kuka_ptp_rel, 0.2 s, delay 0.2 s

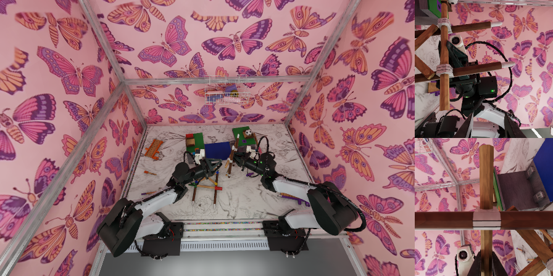R joints 26 79 28 45 -26 94, 324 -63 200, 61 79 -9, -14 -1 -99, 11. L joints -38 69 26 49 31 -93, 238 16 265, 37 -92 9, -3 9 100, 33. Camera -121 73 886, 64 0 -77, -2 -100 -1

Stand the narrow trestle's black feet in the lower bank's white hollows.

R: PTP_REL {A1 -0.02, A2 -0.11, A3 0.27, A4 -0.77, A5 -0.08, A6 -0.20}
R: GRIP(0.0)
L: PTP_REL {A1 0.04, A2 0.02, A3 -0.13, A4 0.21, A5 0.09, A6 -0.05}
L: GRIP(34.0)
